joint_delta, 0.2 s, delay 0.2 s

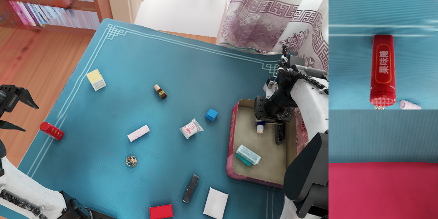R joints 3 135 111 -66 0 -2, 455 -207 26, 0 0 -100, 9 -100 0, 26. L joints 55 113 97 -92 13 -34, 204 456 131, 2 -37 -93, 100 2 1, 67. Camera 94 18 699, 40 13 -91, 30 -95 0

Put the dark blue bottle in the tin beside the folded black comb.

R500498496501500500514 L500500500500500500501
